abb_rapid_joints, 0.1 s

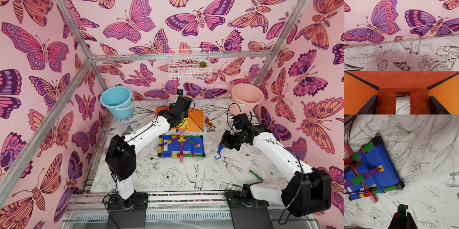R joints 10 73 55 -54 -17 42, 250 -207 143, 24 35 -91, -44 -80 -42, 7. L joints -43 104 91 -25 -30 -19, 436 25 255, 84 -9 -53, -12 -99 -3, 56. Camera -118 65 872, 63 0 -78, -2 -100 -2
T_ROB_R: MoveAbsJ [10.4,72.6,54.5,-54.1,-17.0,42.1], vmax, fine, tool0;
T_ROB_R: g_MoveTo 7.4;
T_ROB_L: MoveAbsJ [-42.9,104.1,91.2,-24.7,-29.6,-18.7], vmax, fine, tool0;
T_ROB_L: g_MoveTo 55.6;

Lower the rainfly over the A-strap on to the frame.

T_ROB_R: MoveAbsJ [3.1,76.5,51.8,-44.4,-26.4,35.3], vmax, fine, tool0;
T_ROB_R: g_MoveTo 0.0;
T_ROB_L: MoveAbsJ [-47.6,97.6,87.2,-27.8,-35.9,-24.0], vmax, fine, tool0;
T_ROB_L: g_MoveTo 39.8;
